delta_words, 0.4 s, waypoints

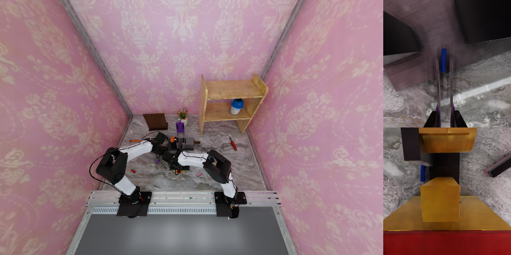R -79 861 308, 1 98 21, 100 -1 0, 92. L -218 857 417, 9 97 24, 95 -1 -32, 19. Camera 898, 0 79 62, 100 0 0

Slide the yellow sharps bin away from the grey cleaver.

R left 3 away 1 tipleft 1 open 1 L up 2 away 1 close 1
